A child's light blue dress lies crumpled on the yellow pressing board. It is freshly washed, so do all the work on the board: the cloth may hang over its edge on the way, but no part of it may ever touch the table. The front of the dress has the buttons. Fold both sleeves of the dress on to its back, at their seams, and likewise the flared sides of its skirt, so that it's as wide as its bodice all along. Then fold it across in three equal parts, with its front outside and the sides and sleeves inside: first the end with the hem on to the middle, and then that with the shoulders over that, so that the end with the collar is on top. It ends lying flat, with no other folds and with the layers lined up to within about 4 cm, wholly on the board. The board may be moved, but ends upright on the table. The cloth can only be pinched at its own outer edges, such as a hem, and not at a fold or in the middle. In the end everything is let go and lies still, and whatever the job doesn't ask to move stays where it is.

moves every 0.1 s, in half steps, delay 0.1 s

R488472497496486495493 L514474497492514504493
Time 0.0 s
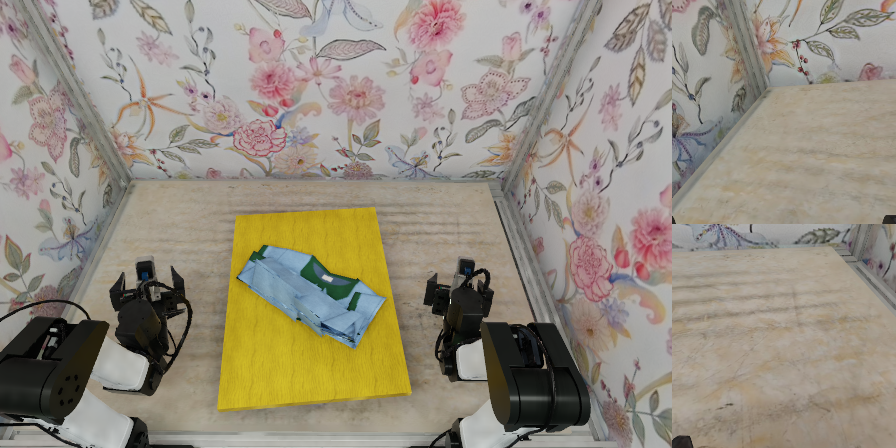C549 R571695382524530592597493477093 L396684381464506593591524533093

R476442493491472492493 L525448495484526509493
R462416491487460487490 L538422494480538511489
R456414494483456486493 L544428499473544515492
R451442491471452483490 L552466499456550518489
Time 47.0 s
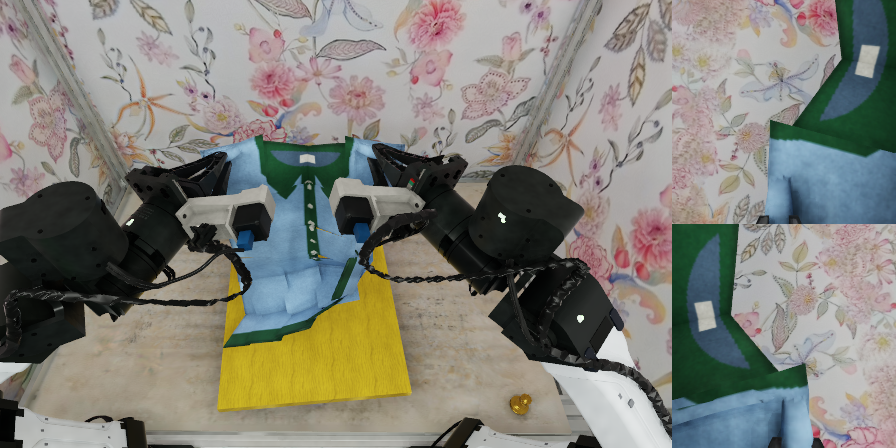C549 R509573348443495582525404511012 L469575347543496590521598494008

R508508488490508500500 L468506473492490497500
R506506492490508500500 L469504474492492497500
R499506487491504499500 L472504474492494497500
R501504488493504500500 L475502476495496497500
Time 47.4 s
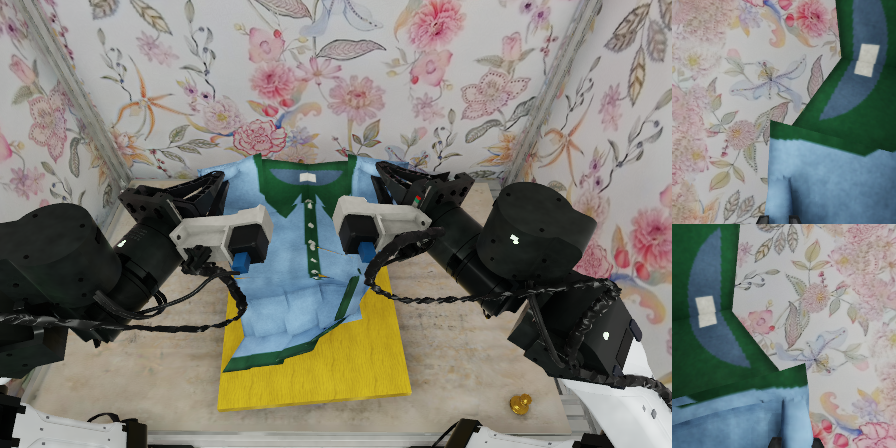C549 R510575343443499582524404516012 L468577341543500590521597490008

R503502492494506501500 L478506483494494498500
R502500494494506501500 L480506484496494499500
R501498496494506501500 L480504484497496498500
R499498494496504502500 L482504483497496498500
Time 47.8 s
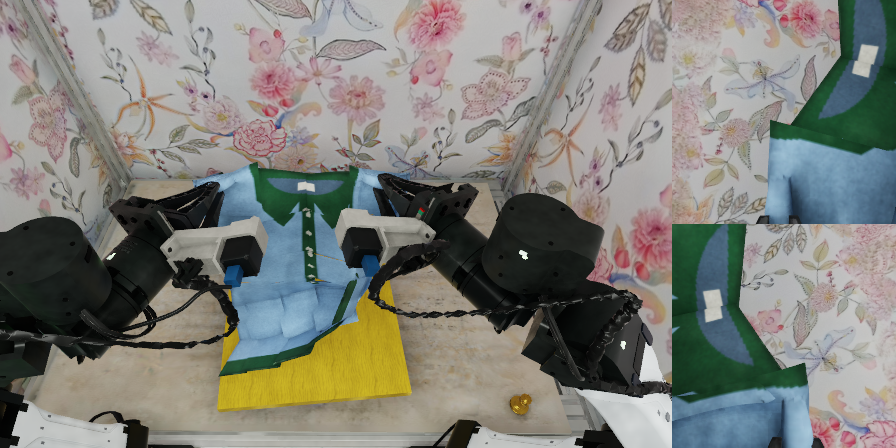C549 R511576339443502582524405519012 L467577337543502590522597487008

R499496497 L483504489
R498498503 L482502495
R494498508 L481500499
R493498510 L483498500
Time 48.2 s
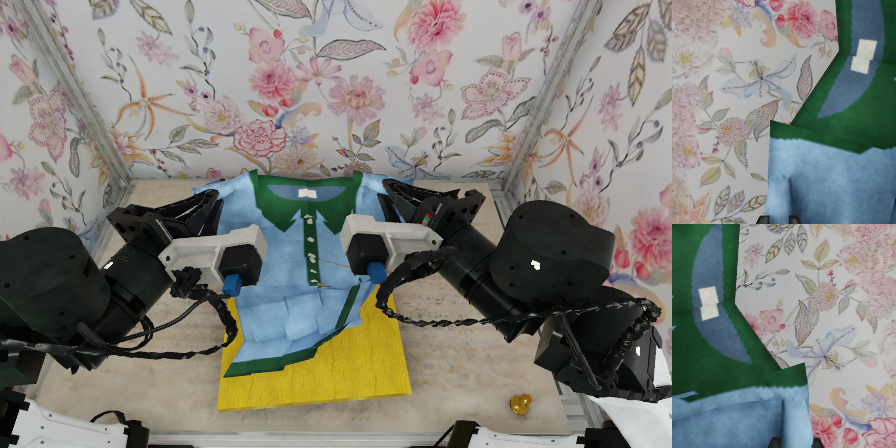C549 R512576337443502582525405519012 L467578335543503590522597486008

R490498510 L484498499
R488498511 L484498499
R488498511 L486498500
R490496508 L488498499
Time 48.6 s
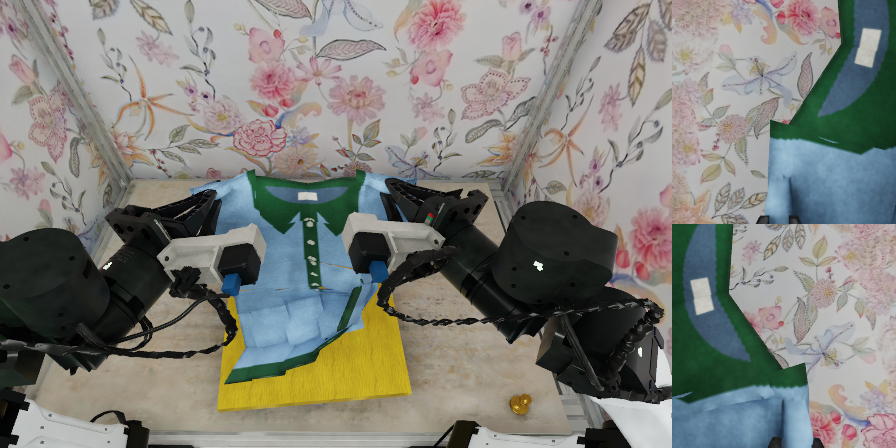C549 R512576338444502583525405519012 L467578335542503591523596486008

R496494502 L493500500
R504490498
R507488497 L504504501
R507490497 L507506500
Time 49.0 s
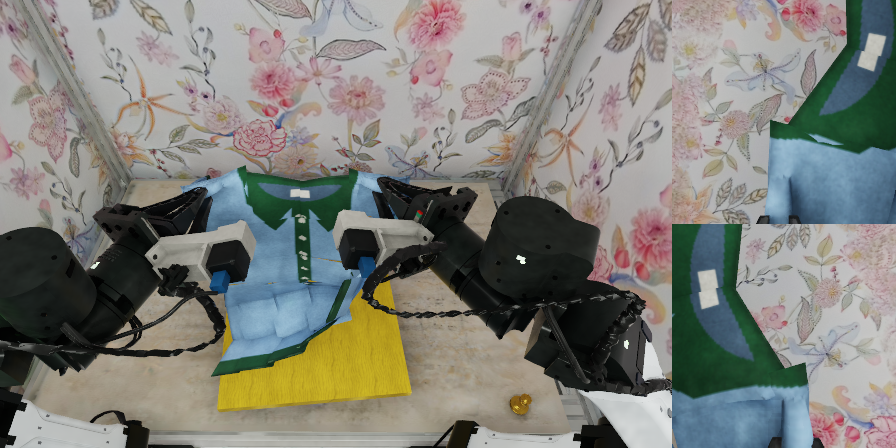C549 R510577339444504583524405520012 L464577335541502591524596487008

R503494499 L507506500499500502507
R501496498 L507504500
L507504500
L507504500499500504507
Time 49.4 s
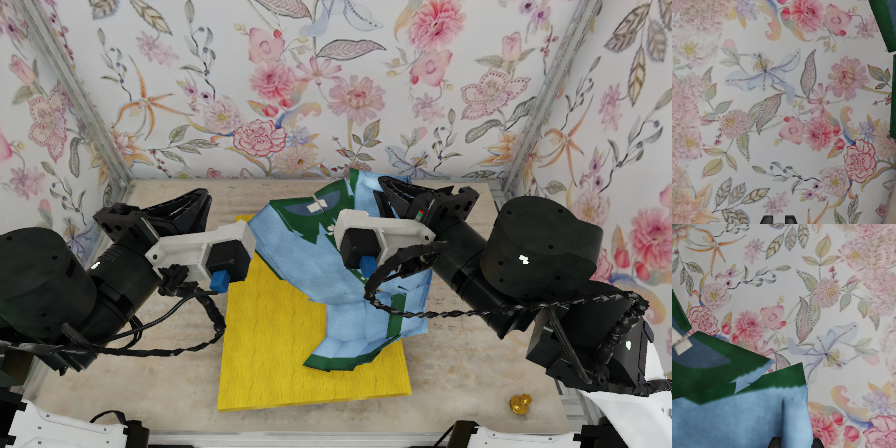C549 R511576339444503583524405520012 L465577335541502591524596487005

L504504501
hold
L496496499500500500507
L496494499
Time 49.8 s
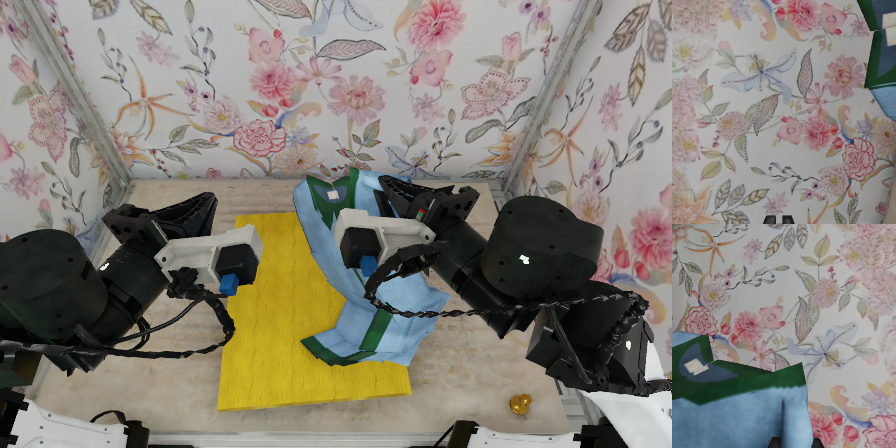C549 R511576339445503583525405520012 L466578335541504591522597486002

L496494499
L497494501499500497507
hold
hold
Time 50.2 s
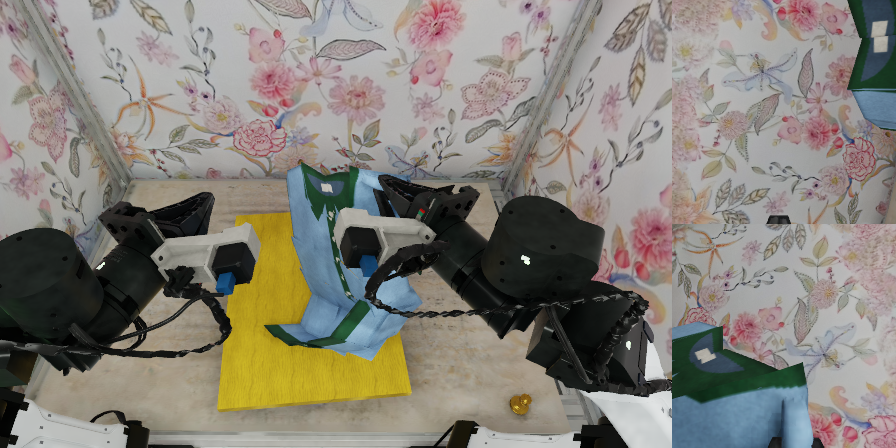C549 R510576338444502583525405519012 L465578335541503591523596486000

hold
hold
hold
hold
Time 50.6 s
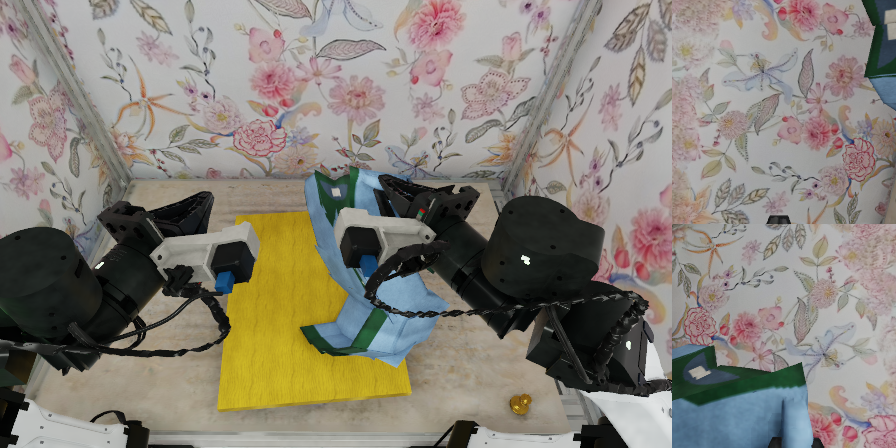C549 R511576338444502583525405519012 L465578335541503591523596486000

hold
hold
hold
hold
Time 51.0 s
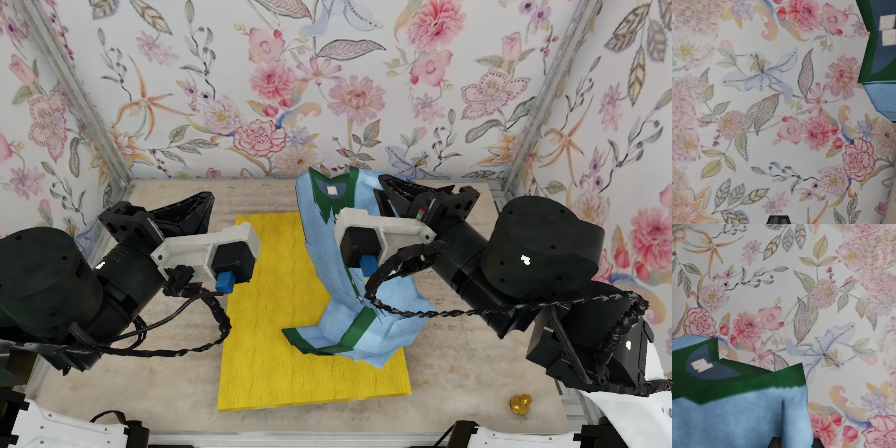C549 R510576338444502583525405519012 L465578335541503591523596486000

hold
hold
hold
hold
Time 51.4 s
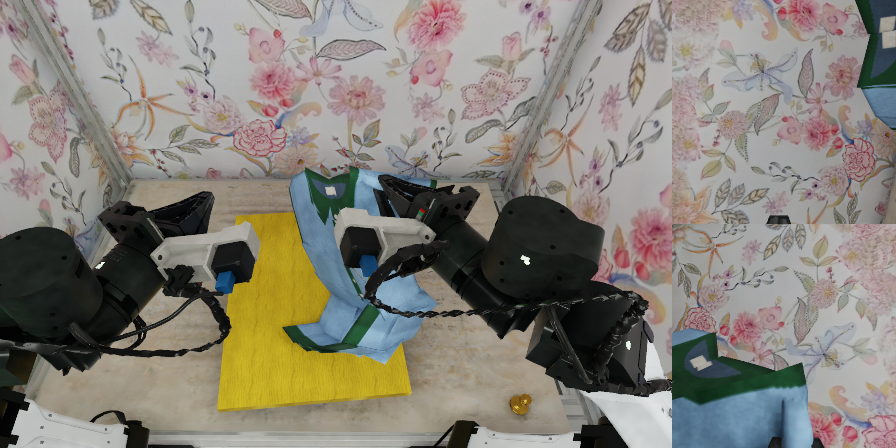C549 R510576338444502583525405519012 L465578335541503591523596486000

hold
hold
hold
hold
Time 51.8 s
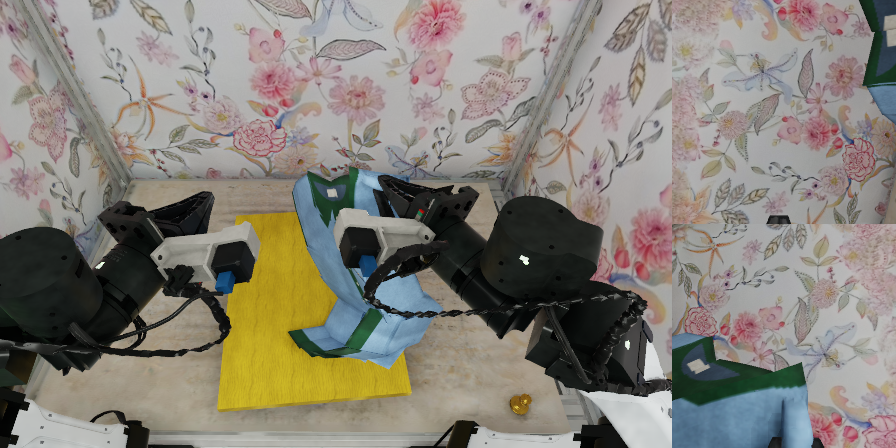C549 R510576339444503583525405520012 L465578335541503591523596486000

hold
hold
hold
hold
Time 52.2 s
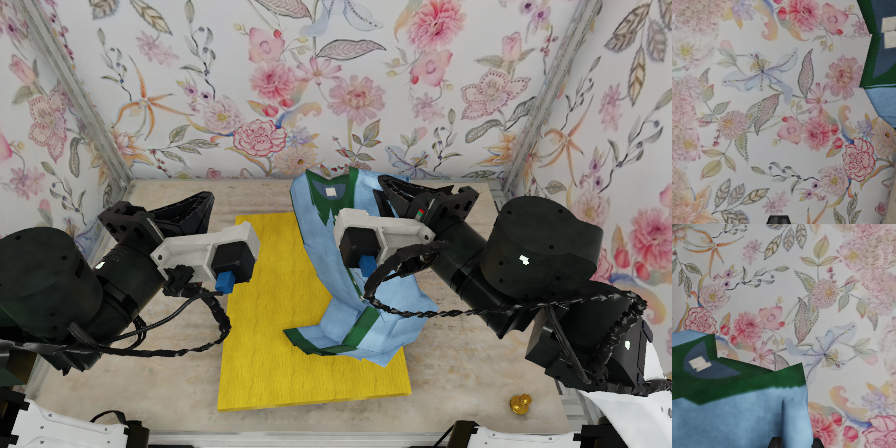C549 R510576339444503583525405520012 L465578335541503591523596486000

hold
hold
hold
hold
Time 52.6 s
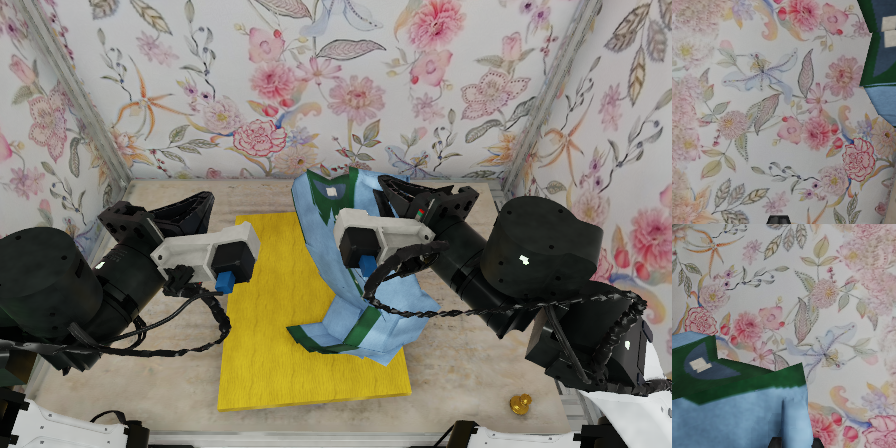C549 R510576339444503583525405520012 L465578335541503591523596486000

hold
hold
hold
hold
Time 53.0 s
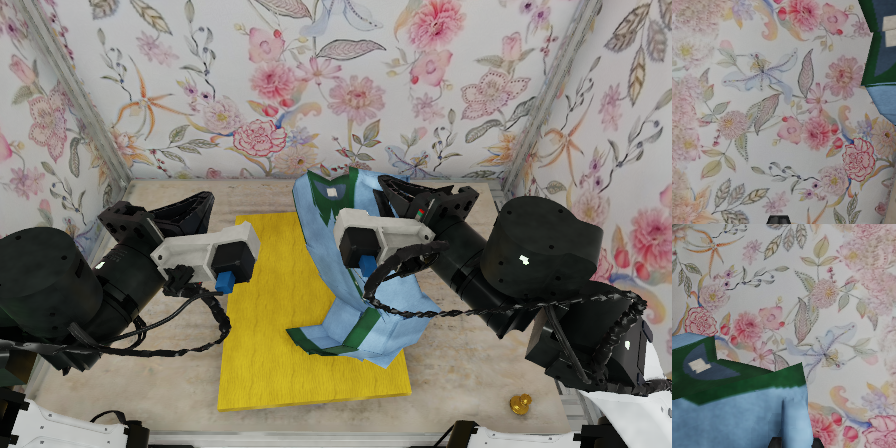C549 R510576339444503583525405520012 L465578335541503591523596486000

hold
hold
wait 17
L496512492487504491514
L491526484474508482506
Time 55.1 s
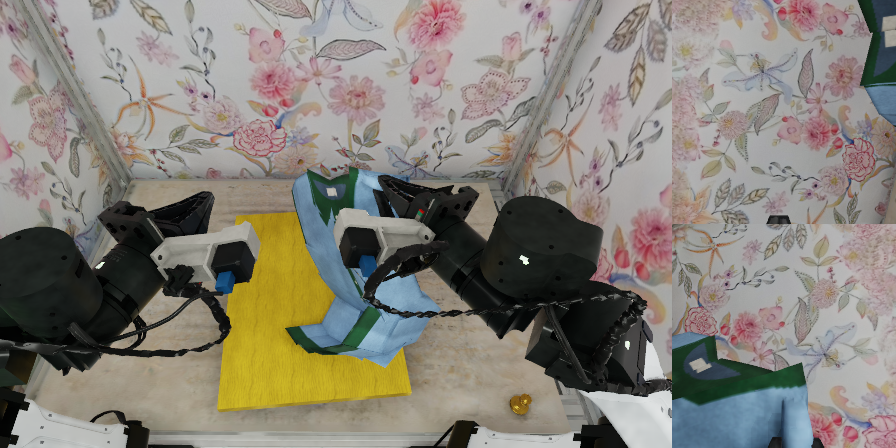C549 R510576339444503583525405520012 L465578335541504591523596486002

L487538479462510474500
L488550475457512471500
L491558474453514473507
L492560473451516472507
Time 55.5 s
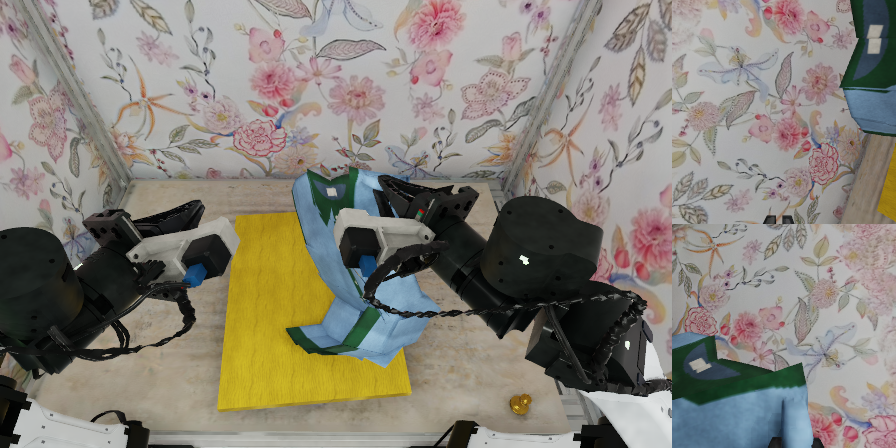C549 R510576339444503583525405520012 L463580333545512588536589470004

L487556472450516471507
L484552470449516468500
L481550470449514468505
L484550470449514468500
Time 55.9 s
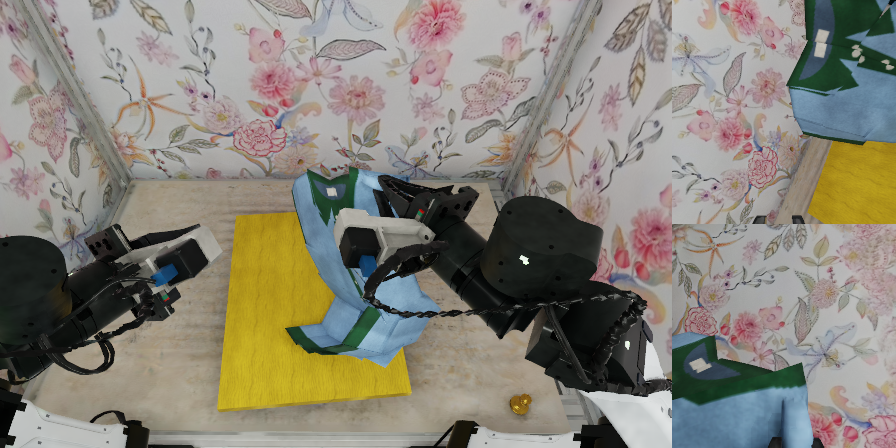C549 R510576339444503583525405520012 L461587329555524580544573448012

L490556469450514471505
L497558469450516471500
L500556468450516471505
L503552468450518471500
